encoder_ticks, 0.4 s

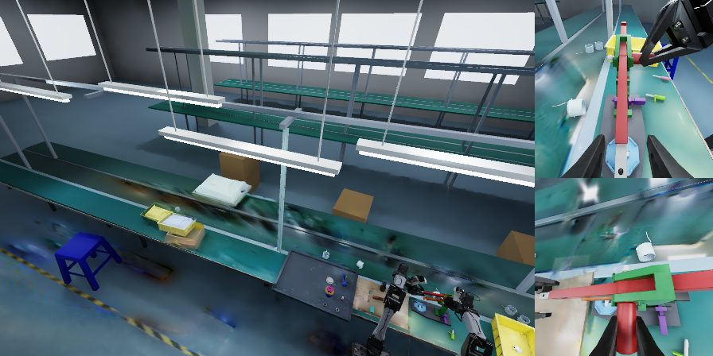R joints -13 76 60 -27 -14 5, 381 -240 204, 72 9 -68, -11 -97 -24, 18. L joints -19 126 102 -30 68 50, 426 -110 180, -10 -94 -32, -100 9 4, 43. Camera -861 589 1754, 80 25 -54, 30 -95 0
1900,2916,2725,1735,1894,2101,18,1831,3482,3208,1708,2820,2615,43

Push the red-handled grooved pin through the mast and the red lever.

1931,2911,2732,1772,1954,2071,14,1850,3474,3242,1647,2834,2666,44
